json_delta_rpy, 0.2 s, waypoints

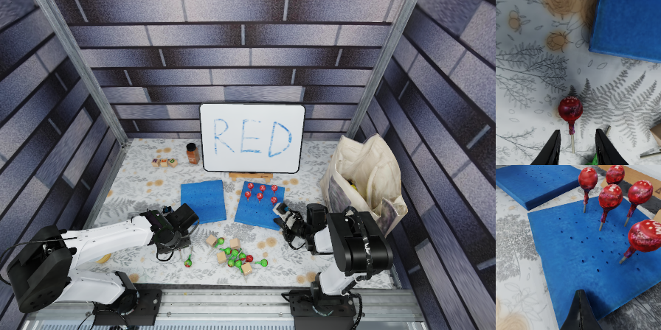R 275 -182 31, 53 68 -51, 80 -60 4, 0. L 182 175 41, 23 6 -97, 33 -94 2, 35. Camera -142 -76 873, 64 0 -77, 0 -100 0

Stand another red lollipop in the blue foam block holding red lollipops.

{"right": {"position": {"x": -8.6, "y": -1.7, "z": -11.5}, "rotation": {"roll": -0.5, "pitch": 4.0, "yaw": -0.6}}, "left": {"position": {"x": 6.5, "y": 6.5, "z": 22.1}, "rotation": {"roll": -1.5, "pitch": 6.8, "yaw": 0.2}}}
